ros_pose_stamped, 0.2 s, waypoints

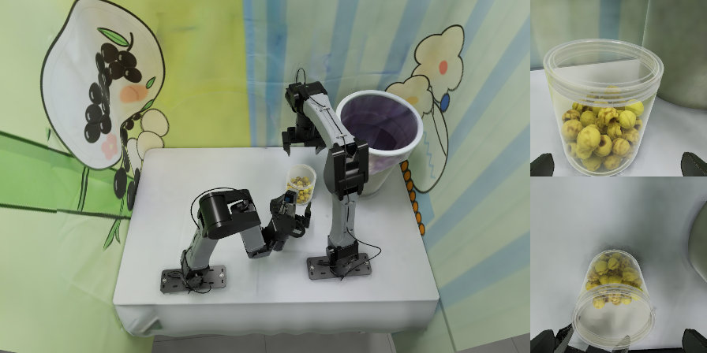R 336 -149 183, -4 -3 -100, -3 -100 3, 90. L 211 -119 77, 85 -49 -19, -48 -87 10, 90. Camera -336 36 1052, 56 -5 -83, -9 -100 0
right_pose: {position: {x: 0.3355, y: -0.1491, z: 0.1830}, orientation: {x: 1.000, y: -0.015, z: -0.018, w: 0.016}}
right_gripper: {position: 0.0896}
left_pose: {position: {x: 0.2105, y: -0.1189, z: 0.0774}, orientation: {x: 0.752, y: -0.164, z: 0.607, w: 0.196}}
left_gripper: {position: 0.0900}

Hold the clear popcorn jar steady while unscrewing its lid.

right_pose: {position: {x: 0.3371, y: -0.1458, z: 0.1720}, orientation: {x: 0.999, y: 0.004, z: -0.038, w: 0.000}}
right_gripper: {position: 0.0904}
left_pose: {position: {x: 0.2076, y: -0.1102, z: 0.0511}, orientation: {x: 0.761, y: -0.201, z: 0.594, w: 0.165}}
left_gripper: {position: 0.0907}
